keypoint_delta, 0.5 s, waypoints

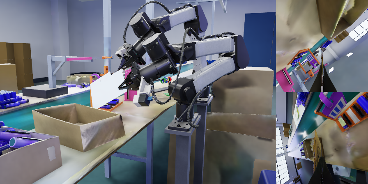R -67 74 917, -66 71 -24, 55 68 48, 1. L -55 128 803, -85 47 23, -50 -62 -60, 1. Camera 258, 0 18 98, 100 0 0

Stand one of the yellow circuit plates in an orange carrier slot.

R488536511467472567455456575 L500501499502504501497499496
